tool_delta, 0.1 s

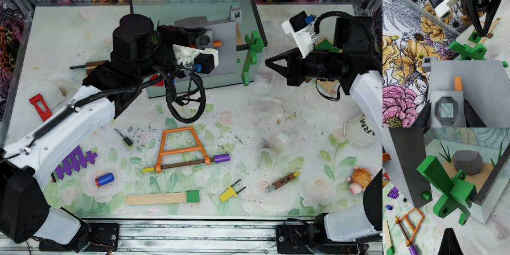R 185 646 404, -77 51 38, 61 40 68, 0. L 15 568 414, 78 28 56, 10 83 -55, 38. Camera 844, -1 94 34, 100 2 0

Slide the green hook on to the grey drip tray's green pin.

R507501501504500502501 L500500500500500500462
